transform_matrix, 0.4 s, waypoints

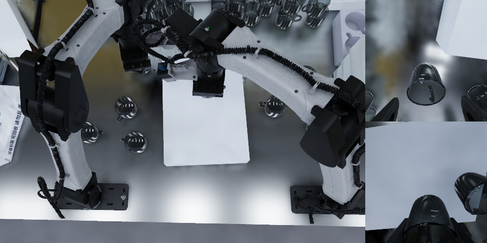R 266 0 130, 2 2 -100, 100 -7 2, 52. L 370 188 70, -3 2 -100, -98 -21 3, 81. Camera -15 8 851, 25 7 -96, 2 -100 -7
right matrix: 0.067 0.998 0.019 0.266 0.997 -0.067 0.023 0.000 0.025 0.017 -1.000 0.130; gripper: 0.052
left matrix: 0.209 -0.977 -0.035 0.370 -0.978 -0.210 0.017 0.188 -0.023 0.030 -0.999 0.070; gripper: 0.081

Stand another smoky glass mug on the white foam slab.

right matrix: -0.015 1.000 0.008 0.270 1.000 0.015 -0.001 0.011 -0.002 0.008 -1.000 0.096; gripper: 0.041
left matrix: 0.240 -0.971 0.005 0.372 -0.971 -0.240 0.002 0.190 -0.001 -0.005 -1.000 0.085
